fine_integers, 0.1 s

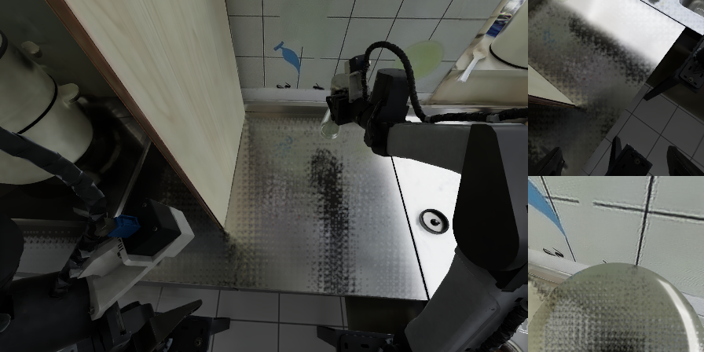R 567 -144 320, 86 34 -37, 36 -93 0, 54. L 91 116 465, 40 -50 -77, -78 -62 1, 82. Camera 61 0 747, 51 7 -86, 8 -100 -3
56675,-14432,32037,-24037,-4475,-16214,5400,9075,11632,46466,24348,-11703,8777,8238

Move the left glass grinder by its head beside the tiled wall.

56496,-14520,31494,-24186,-4448,-15991,5224,9081,11616,46456,24354,-11709,8764,8372
